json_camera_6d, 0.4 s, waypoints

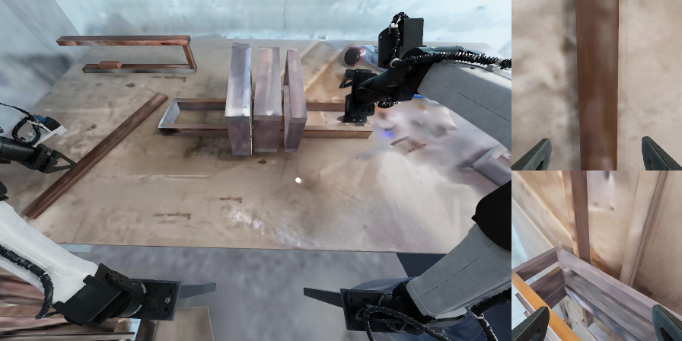R 257 -201 543, -16 -12 98, 0 99 12, 88. L -622 -34 591, 18 18 97, 90 36 -23, 77. Camera 550, -1 -51 -86
{"right": {"position": [0.257, -0.201, 0.543], "rotation": [0.987, -0.016, 0.162, -0.004, 0.993, 0.118], "gripper": 0.088}, "left": {"position": [-0.622, -0.034, 0.591], "rotation": [0.390, -0.916, 0.098, 0.903, 0.360, -0.234], "gripper": 0.077}}

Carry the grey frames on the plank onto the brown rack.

{"right": {"position": [0.257, -0.201, 0.543], "rotation": [0.987, -0.017, 0.162, -0.003, 0.993, 0.120], "gripper": 0.088}, "left": {"position": [-0.617, -0.025, 0.587], "rotation": [0.388, -0.912, 0.137, 0.903, 0.345, -0.257], "gripper": 0.078}}
